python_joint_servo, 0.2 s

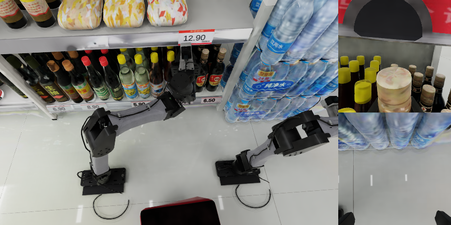R joints -85 92 93 -88 -27 -84, 103 -591 88, 46 1 -89, -1 -100 -2, 92. L joints -63 107 89 40 -59 12, 357 -72 282, 98 -5 20, -7 -99 9, 29. Camera -168 22 787, 47 -3 -88, -7 -100 0
right.servo_j([-1.489, 1.613, 1.616, -1.527, -0.466, -1.463])
right.gripper.move(0.092)
left.servo_j([-1.094, 1.868, 1.552, 0.695, -1.023, 0.218])
left.gripper.move(0.029)

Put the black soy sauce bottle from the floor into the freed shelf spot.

left.servo_j([-1.076, 1.940, 1.557, 0.695, -1.003, 0.218])
left.gripper.move(0.000)
